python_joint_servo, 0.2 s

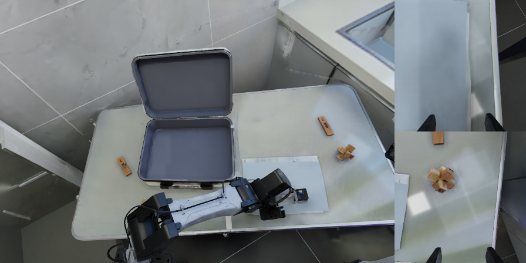R joints -30 98 92 -68 -14 -39, 344 -465 187, 36 7 -93, 18 -98 0, 44. L joints -62 116 84 -27 12 18, 205 -144 67, 6 -53 -85, -99 -11 0, 49. Camera 18 -3 874, 50 17 -85, 9 -99 -14
right.servo_j([-0.529, 1.714, 1.613, -1.188, -0.236, -0.684])
right.gripper.move(0.044)
left.servo_j([-1.078, 2.028, 1.459, -0.474, 0.203, 0.317])
left.gripper.move(0.049)

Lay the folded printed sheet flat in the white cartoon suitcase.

right.servo_j([-0.531, 1.714, 1.619, -1.194, -0.235, -0.685])
right.gripper.move(0.045)
left.servo_j([-1.082, 2.039, 1.471, -0.462, 0.218, 0.329])
